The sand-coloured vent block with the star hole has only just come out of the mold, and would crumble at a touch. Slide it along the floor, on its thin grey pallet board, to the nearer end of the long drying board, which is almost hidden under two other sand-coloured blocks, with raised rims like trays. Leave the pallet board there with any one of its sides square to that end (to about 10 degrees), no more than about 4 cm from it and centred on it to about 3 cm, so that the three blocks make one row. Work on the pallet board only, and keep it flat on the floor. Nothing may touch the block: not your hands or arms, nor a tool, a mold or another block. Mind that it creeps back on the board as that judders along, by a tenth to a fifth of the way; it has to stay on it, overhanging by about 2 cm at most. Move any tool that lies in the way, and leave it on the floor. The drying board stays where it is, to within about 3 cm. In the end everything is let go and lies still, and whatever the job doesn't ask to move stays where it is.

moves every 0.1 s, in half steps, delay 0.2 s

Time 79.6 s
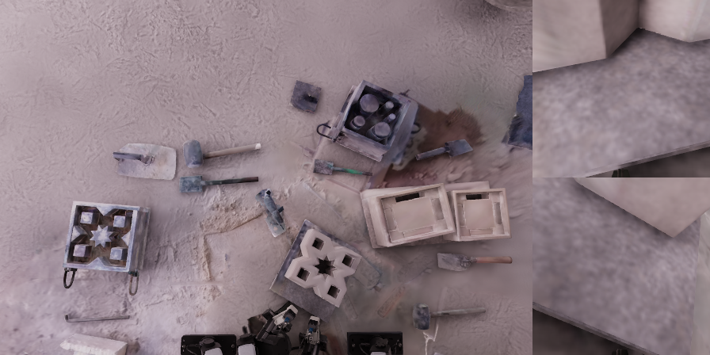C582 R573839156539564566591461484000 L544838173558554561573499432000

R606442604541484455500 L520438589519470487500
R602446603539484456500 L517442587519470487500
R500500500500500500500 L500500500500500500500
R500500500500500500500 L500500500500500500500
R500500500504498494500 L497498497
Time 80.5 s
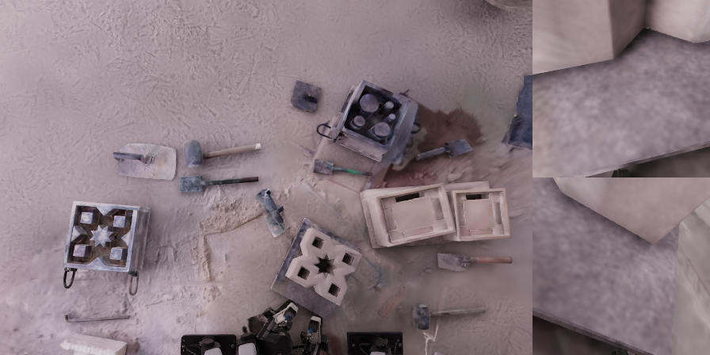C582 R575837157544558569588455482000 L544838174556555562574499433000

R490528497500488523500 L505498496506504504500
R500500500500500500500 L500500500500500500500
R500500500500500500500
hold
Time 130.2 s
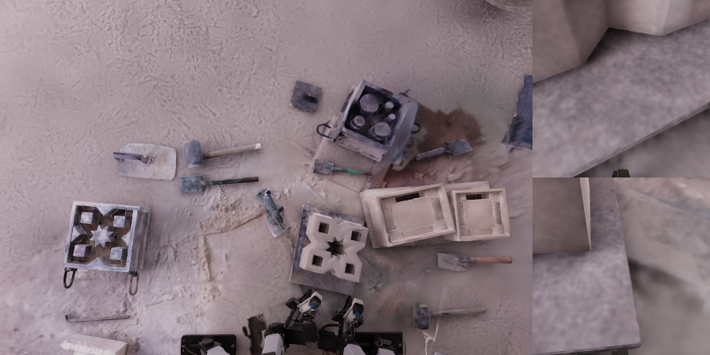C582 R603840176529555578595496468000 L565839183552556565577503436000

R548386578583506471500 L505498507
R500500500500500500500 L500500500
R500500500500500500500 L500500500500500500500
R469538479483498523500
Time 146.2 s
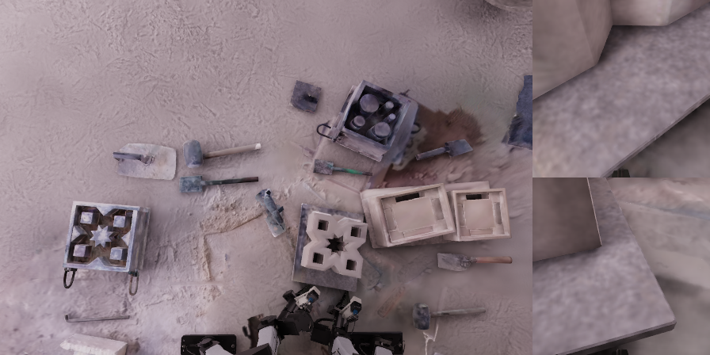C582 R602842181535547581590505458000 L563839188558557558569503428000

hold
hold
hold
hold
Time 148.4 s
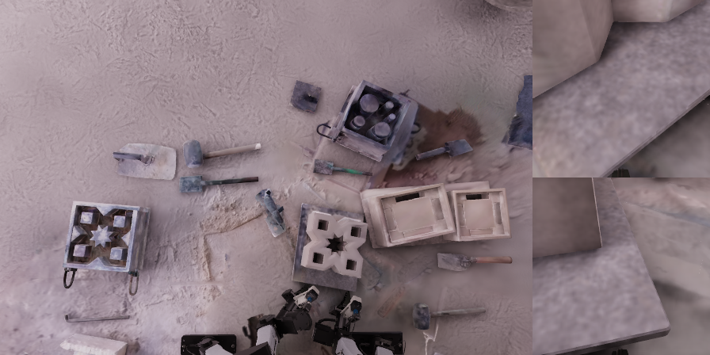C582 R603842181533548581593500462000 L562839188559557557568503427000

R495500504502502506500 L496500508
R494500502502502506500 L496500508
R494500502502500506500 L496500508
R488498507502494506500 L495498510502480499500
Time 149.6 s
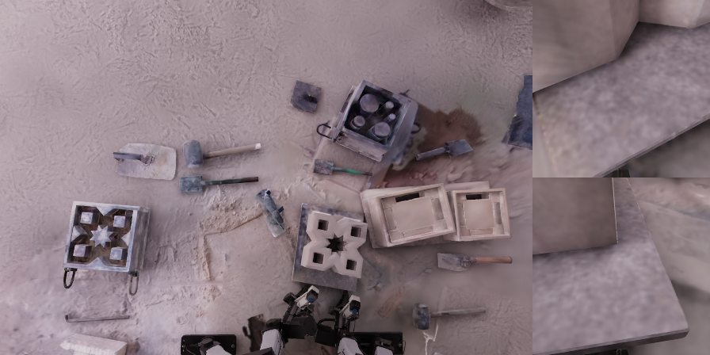C582 R601843182528547584594503467000 L562839188549557566580502439000

R466402557560508512500 L407482611533432514500
R460380566571512514500 L384478630538422516500
R460382566571512514500 L384478630538422516500
R460382566571512514500 L385478628538424516500
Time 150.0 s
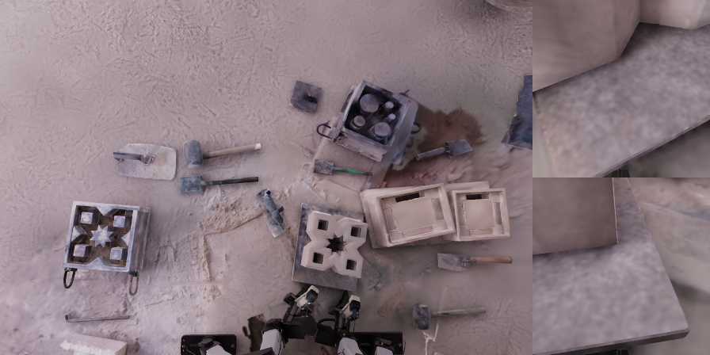C582 R601843182528547584594503467000 L562839188549557566580501440000

R463382563570508511500 L386478625536424517500
R465382562572508510500 L388478624536426517500
R465382562571508508500 L388476624536426517500
R466380559571508508500 L389478622535426515500
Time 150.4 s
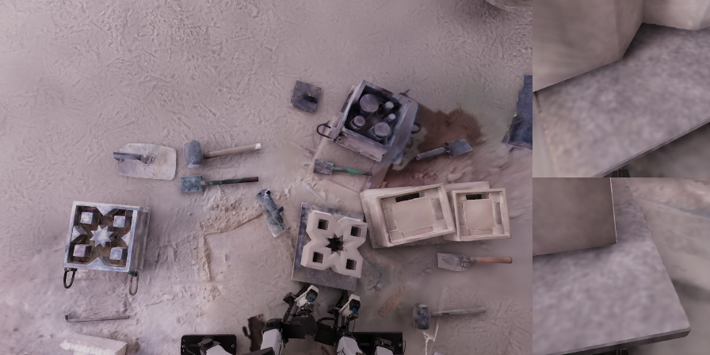C582 R600843182528548583594504465000 L562839189548557567581502441000

R466380559571508508500 L389478622535426515500
R466380559571508508500 L389478622535426515500
R466380559571508508500 L389478622535428515500
R466380559571508508500 L389476622535426515500
R466380559571508508500 L389478622536426517500
R466380559571508508500 L389478622535426515500
R466380559571506508500 L389476622535428515500
R500500500500500500500 L500500500500500500500
R500500500
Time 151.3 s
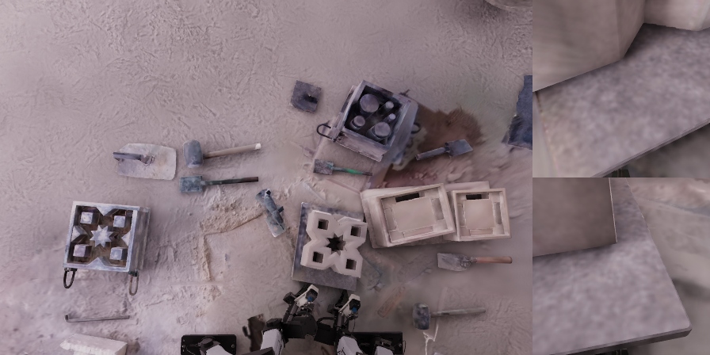C582 R600843182529548583593505465000 L562839189547557568581502441000

R500504500 L503502501
hold
hold
hold
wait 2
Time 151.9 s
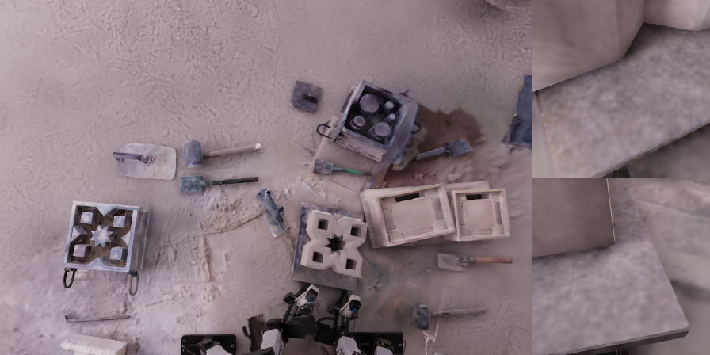C582 R600843182529547584593505465000 L562839189547557568581502441000

R501492497499498496500 L503498508504492500500
R502484495497494491500 L504496511506488500500
R498472507506496493500 L497500516507486502500
R489462523516498498500 L491502521508484504500
R486440537533502498500 L489500523508482504500
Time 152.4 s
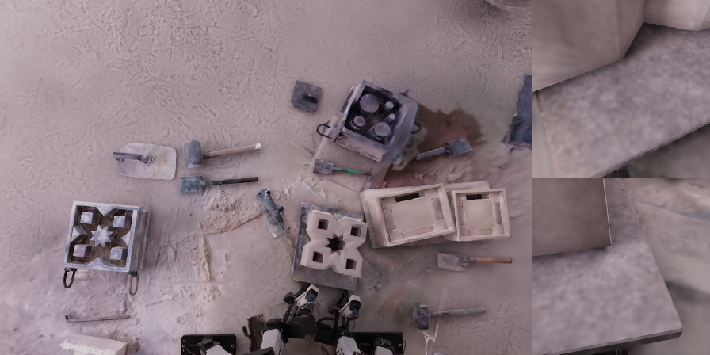C582 R601843182530547583594503465000 L562839189547557568581502441000

R484416550549504499500 L490498525510482503500
R480392561565508502500 L483494536511476502500
R479368572580512503500 L478492544513472501500
R479368570580512503500 L478492544513472501500
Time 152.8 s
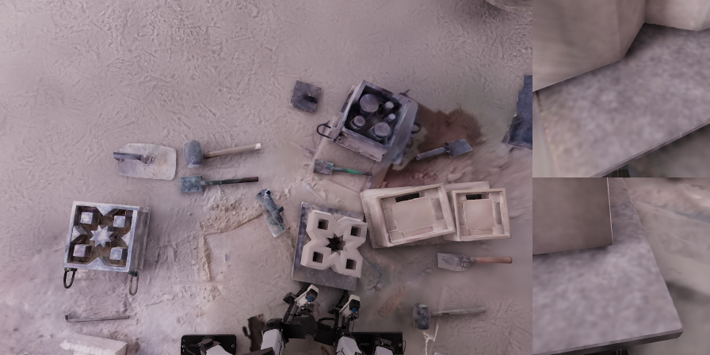C582 R601843182530547583594501466000 L562839189547557568581502442000

R481370569579512501500 L478492544514474503500
R481370569579512501500 L478492544514474503500
R481370569579512501500 L478492544514474503500
R478370568579510501500 L478492544514474503500
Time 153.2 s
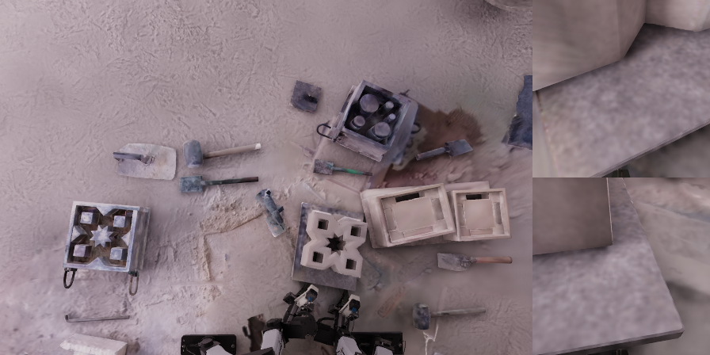C582 R601843182530548583594502465000 L562839189547557568581502442000

R480370567579510501500 L478492544514474503500
R481370569578510499500 L478492544514474503500
R481370569578510499500 L478492544514474503500
R481370569578510499500 L480492544514474503500
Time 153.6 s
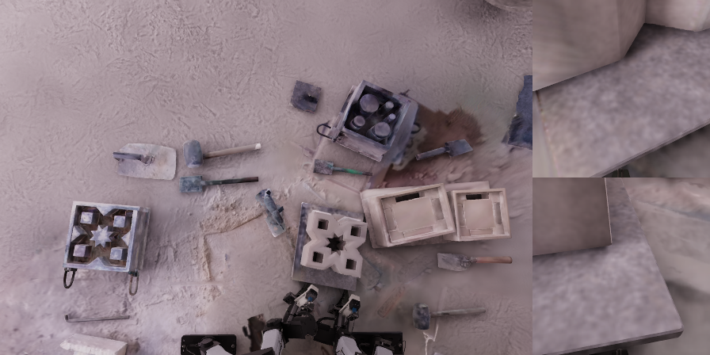C582 R601843182530548582593502464000 L562839189547557568581502442000

R481370569578510499500 L478492544514474503500
R481370569578510499500 L478492544514474503500
R481370569578510499500 L478492544514474503500
R481370569578510499500 L478492544514474503500
R500500500500500500500 L500500500500500500500
hold
R500504500
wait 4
R478490493499486503540 L481492501502504499500
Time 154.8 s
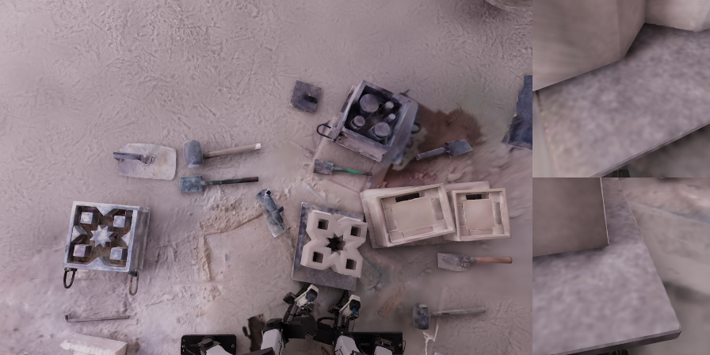C582 R601843182531546583593502464000 L562839189547557568581502442000

R464482488497474503540 L468488499504508500500
R450480491496474508540 L468486499505506502500
R439482497496470508540 L471490498505506502500
R464490494493472498540 L475494496503506501500
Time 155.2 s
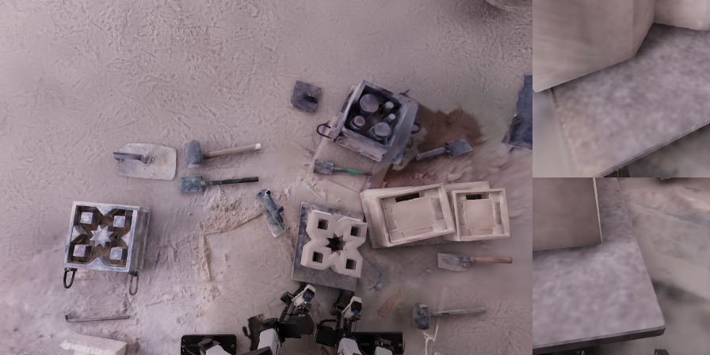C582 R601842181526546585595503469043 L558839190548556568581501441000

R476494494493472492523 L475500494501506502500
R483496494494474489508 L479500491499506503500
R492500495493480488500 L490504491499506503500
R499500498493486488500 L499508492498506501500
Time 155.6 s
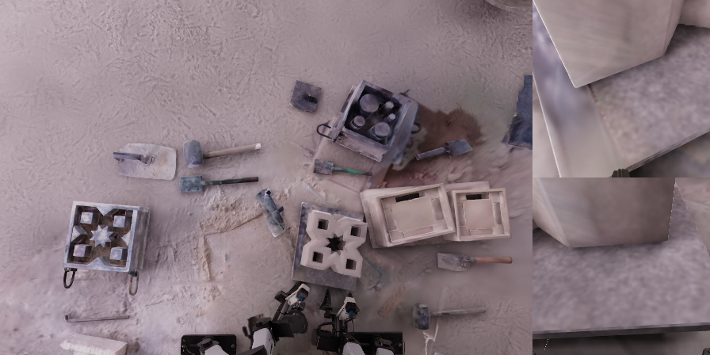C582 R593840181513548587598510481089 L553837192548554569581503442000

R503500501495490491500 L506508493498506501500
R504502505496494495500 L507510495498506501500
R510502509498496494500 L508510499498506501500
R514504514497496492500 L508510505496506501500
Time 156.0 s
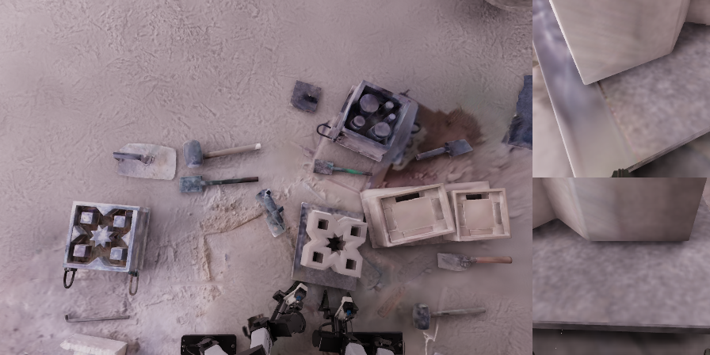C582 R591841181508548587599508487090 L552837192548554569581503441000

R516504509496496489500 L508510505
R518508502494496485500 L510510505
R518504502495500487500 L510510505
R518504504497500491500 L510510505
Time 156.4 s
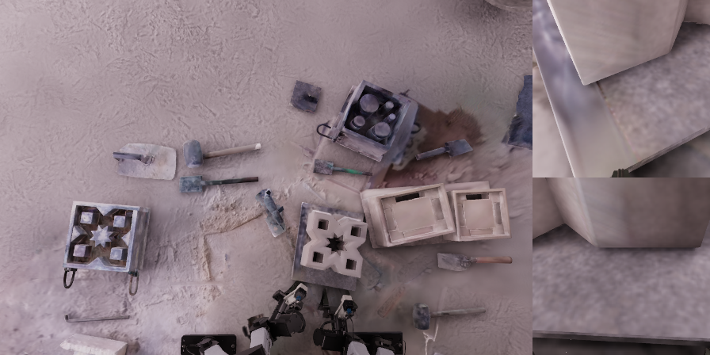C582 R590840183505548587599510489090 L552837192549554569580504440000

R517502505497502491500 L510510505
R518502504497502491500 L510510505
R517502505499502492500 L510510505
R517500505499502492500 L508510505
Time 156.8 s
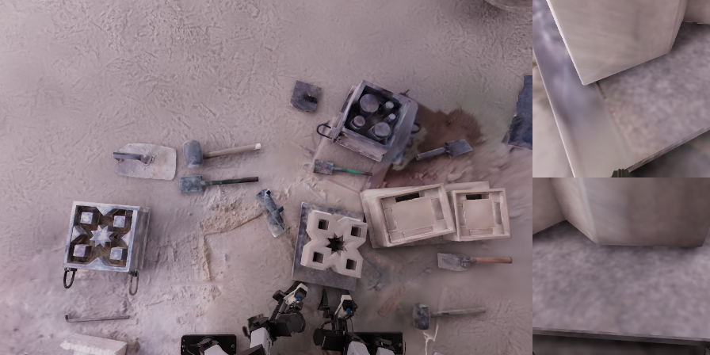C582 R590841183505549587599509489090 L552837192549554569580504440000

R518502504499502492500 L510510505
R517502505499502492500 L510510505
R518502504498502490500 L508510505
R518502504498502490500 L508510505
R518502504499502492500 L508510505
R518502504499502492500 L508510505
R525498499499506492500 L508510486
R532496495499510492500 L506510470
R529498498500510494500 L507510472
R510496505502508506500 L506510475
R501496508502504506500 L505510479
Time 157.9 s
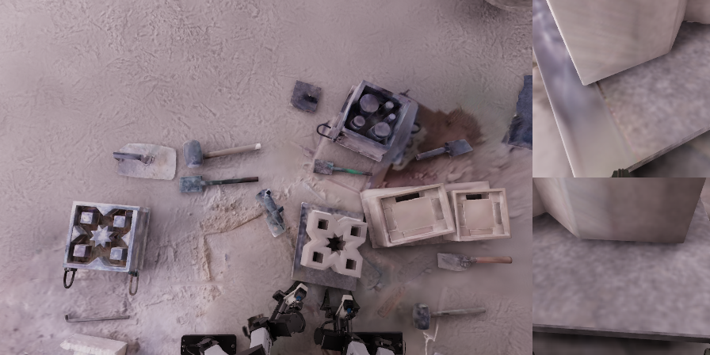C582 R594842182510550586599502487090 L552837192549554569580504441000

R502496512 L505512479
R498484518508504497500 L505512479496504501500
R491472522515504494500 L506512481496504501500
R488444536530510493500 L505512483
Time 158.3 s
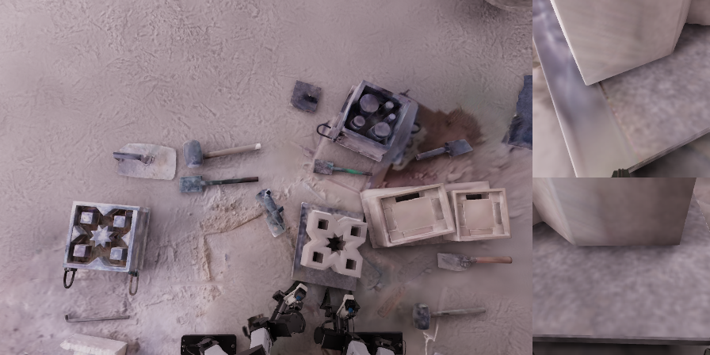C582 R593841183510549586599507485090 L552837192548553569581503441000

R483418551545516494500 L503512486
R483416551545516496500 L503512486
R484388561559522493500 L504512488
R484360572574528492500 L503512490
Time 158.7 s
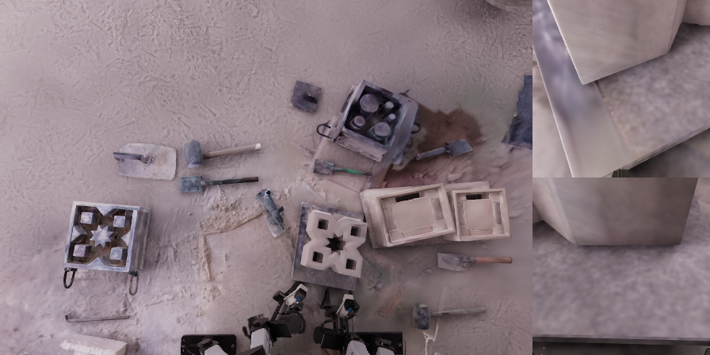C582 R593841183510550586599506485091 L552837191549553569581503441000

R484360572572528493500 L500510494
R485362569572526493500 L500508496
R485362569571526491500 L501506497
R487364569571526491500 L501504497
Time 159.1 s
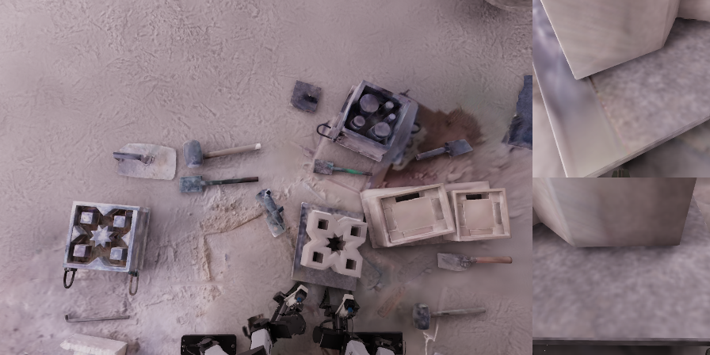C582 R593841183511550586598506483091 L552838190549554569580503440000

R485362569571526491500
R485364569571526491500
R485364569571526491500
R485364569571526491500
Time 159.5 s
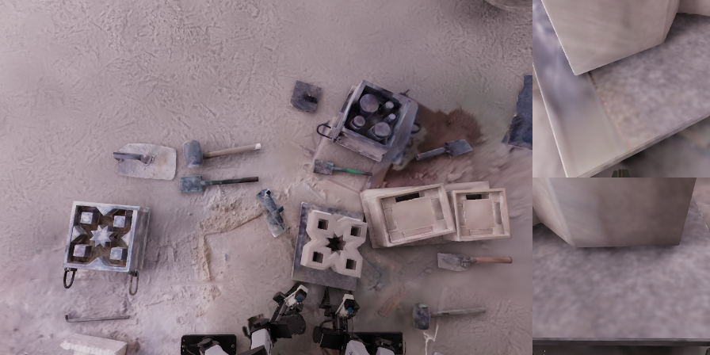C582 R593841183511550586598507483091 L552838190549554568580503440000

R485364569571524491500
R485364569571524489500
R487364569571524489500
R487364569571524489500
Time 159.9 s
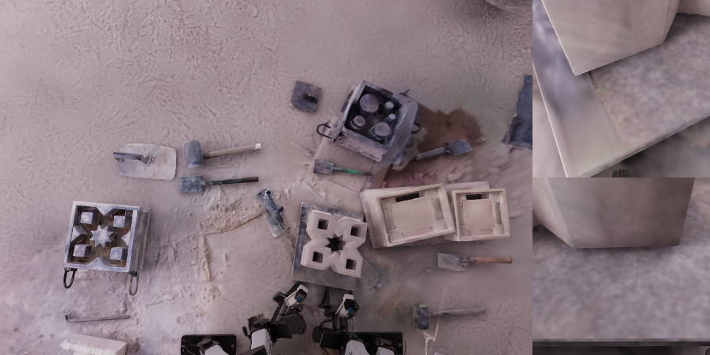C582 R593841183512549586598507483091 L552838190549554568580503440000

R487364569571524489500
R500500500500500500500 L500500500
hold
R498504501
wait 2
R498496501
R496494501
R499496503
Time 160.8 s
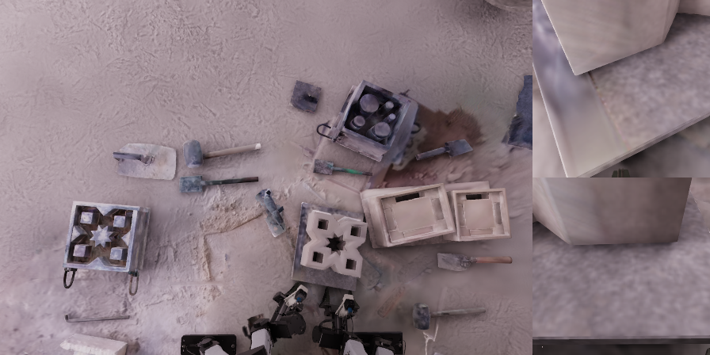C582 R593842183512548587598507482092 L552838190549554568580503440000

hold
hold
hold
R502498499499496496500 L530498493
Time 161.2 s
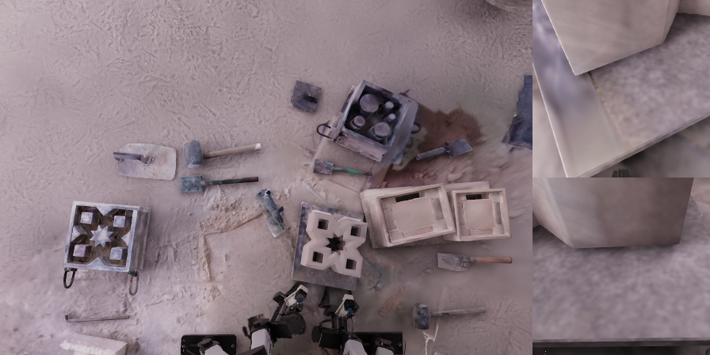C582 R593842183512548587598508482092 L552838190549554568580503440000

R504498499496492495500 L558496485
R505498496493490492500 L578494480
R506498498495492493500 L559498491
R507498502498496494500 L529500509502496495500
R508498505 L511498524503494497500
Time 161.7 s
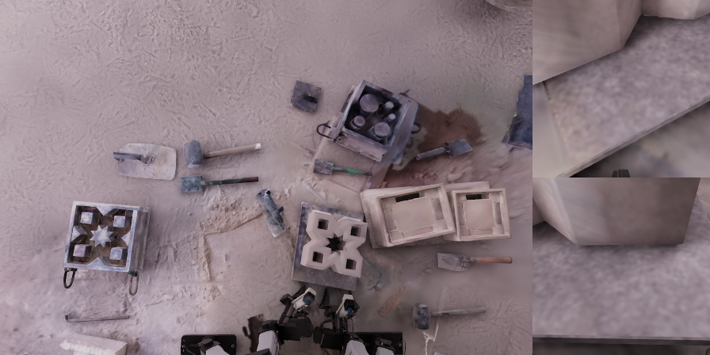C582 R592842183510549587599507485092 L560839187550556566578504437000

R507498508 L508498527504494499500
R504484516507502495500 L492496535504490500500
R500470523516506496500 L472496546507484502500
R500448536528512496500 L461486568513472501500
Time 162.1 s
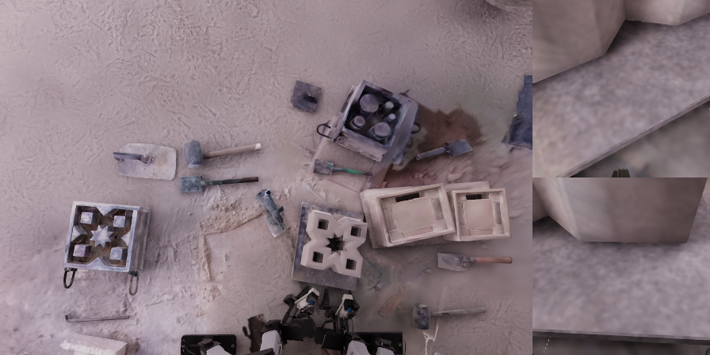C582 R592842182508550586599506488092 L562839187551556566578503437000

R501426549540518494500 L455476580520464501500
R500418553545520494500 L451474588522460501500
R496396565556526494500 L439464612526448501500
R493374575567534497500 L424452636532436501500
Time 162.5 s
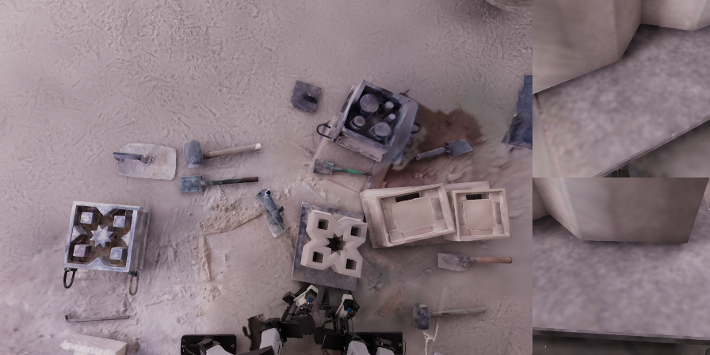C582 R592842182508550586599505488091 L561839189550556567579502439000

R493374575565532497500 L424452635532438499500
R500500500500500500500 L500500500500500500500
R500500500500500500500 L500500500500500500500
R502506499 L502502499
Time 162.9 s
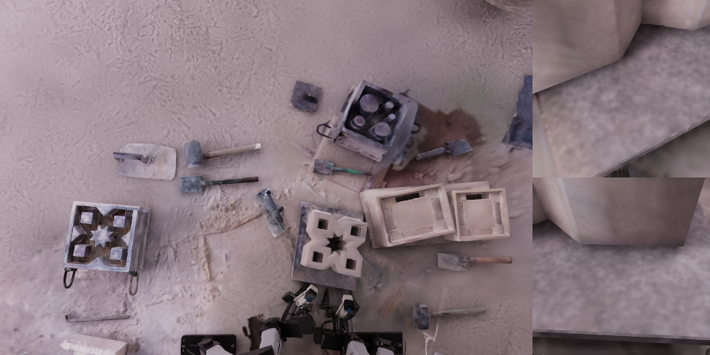C582 R593841182509549587599504487092 L561839189550556567579502439000

R503506497
R504506499
R501506497 L498500505
R501506497 L498500505
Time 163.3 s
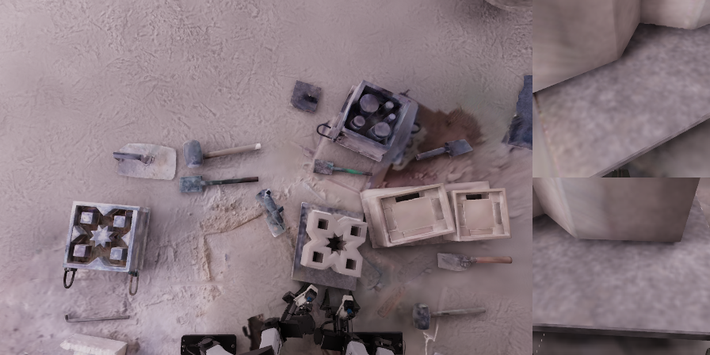C582 R593842182510549587599503487092 L561839189550556566579502439000

R503504503498502501500 L467498504503508501500
R508502510496504501500 L439494503504520500500
R509500512496504500500 L425494498504530505500
R499492513498504501500 L444496499503526509500
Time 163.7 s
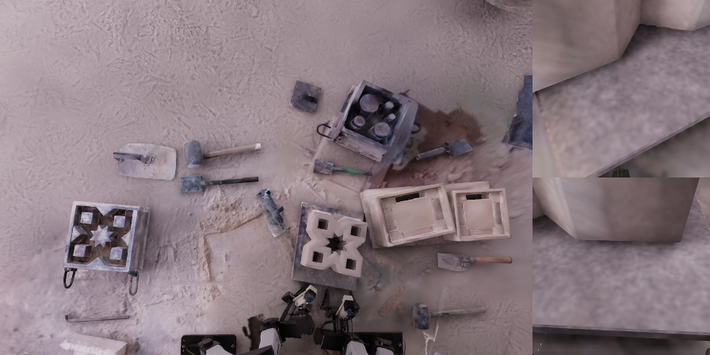C582 R593842182509548587599504487092 L560839189552554566578500438000

R485482518506504504500 L476498494503524508500
R471458530517506511500 L491498493502518506500
R454436543529508515500 L492498496501512504500
R442420551536510517500 L492498496501508504500
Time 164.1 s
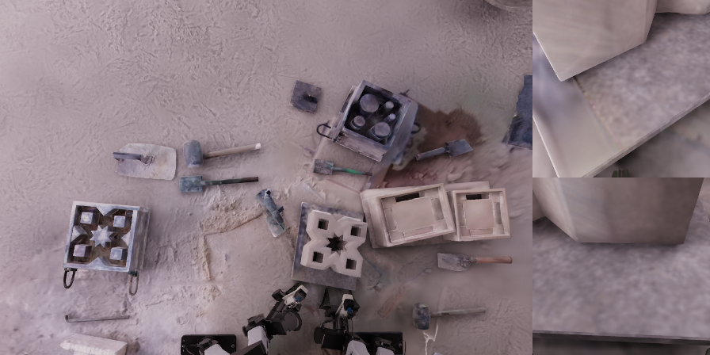C582 R593842183509550586599505486092 L553838190558554562572502431000

R427398561543514525500 L492498496501508502500
R411376571552516532500 L493498498
R413378570552516530500 L496500500
R414380568551514528500 L498500501
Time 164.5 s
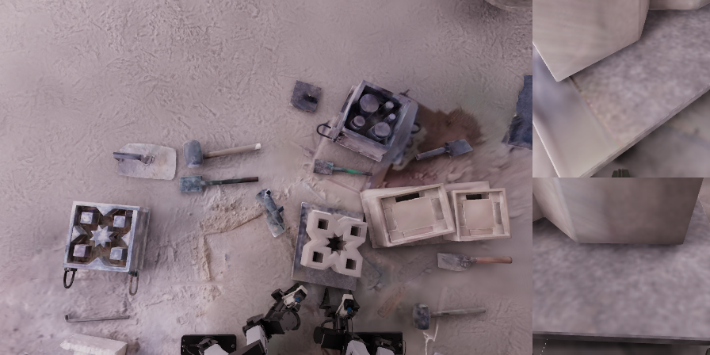C582 R593842183510550586599505486092 L552838189560554559569503428000

R414380568552514530500 L499498503
R414380568552514530500
R414380568549514529500
R415380570551514528500
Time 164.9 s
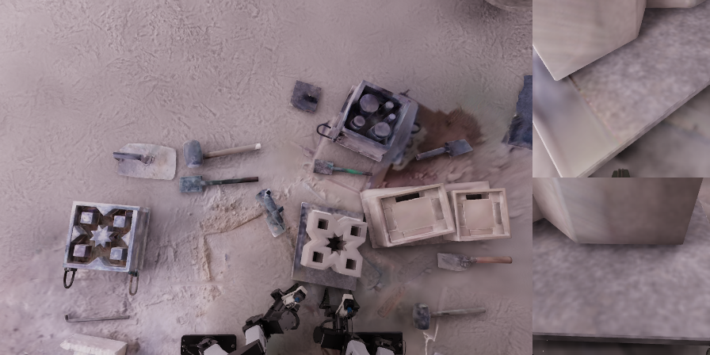C582 R593842183510550586599505486092 L552838189560554559568503427000

R414380568552514530500
R414380568551514528500
R415380570551514528500
R414380568551514528500
R414380568551514528500
R414380568551514528500
R414380568551514528500
R500500500500500500500 L500500500
hold
R496494501
R494494502
R505492502 L493498505500484500500
R514490503500502500500 L484496510500466500500
R514492503 L488496513500452500500
R513492506 L495496517501444497500
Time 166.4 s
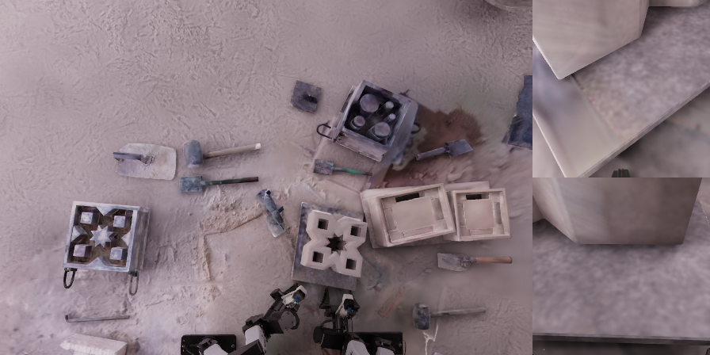C582 R593841183510550586599506485092 L551838190558555560570503429000

R513496506 L501492521502440495500
R514496508 L502492523502440493500
R502482516508504499500 L496490529507450491500
R492470524515506501500 L492486535513460489500
